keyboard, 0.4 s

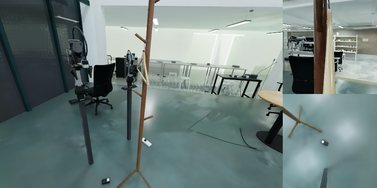R -396 239 837, 32 89 -33, -70 -1 -71, 93. L -27 189 1070, 20 -37 -91, -98 -1 -22, 12. Camera 1417, 2 38 92, 100 -5 0

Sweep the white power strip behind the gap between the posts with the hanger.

L> d1 f1 x12
